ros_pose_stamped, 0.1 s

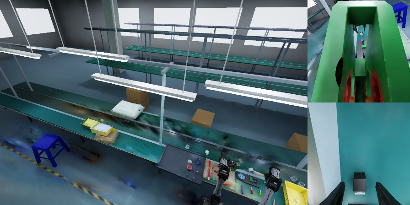R 434 -415 33, -1 -8 -100, -100 4 0, 55. L 423 -20 165, 8 -91 -40, -95 4 -30, 27. Camera -861 589 1754, 80 25 -54, 30 -95 0
right_pose: {position: {x: 0.4336, y: -0.4150, z: 0.0329}, orientation: {x: 0.694, y: -0.719, z: 0.027, w: 0.032}}
right_gripper: {position: 0.0551}
left_pose: {position: {x: 0.4228, y: -0.0201, z: 0.1648}, orientation: {x: 0.515, y: -0.658, z: 0.462, w: 0.298}}
left_gripper: {position: 0.0266}

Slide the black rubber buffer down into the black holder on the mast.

right_pose: {position: {x: 0.4364, y: -0.4170, z: 0.0295}, orientation: {x: 0.696, y: -0.717, z: 0.035, w: 0.027}}
right_gripper: {position: 0.0548}
left_gripper: {position: 0.0000}
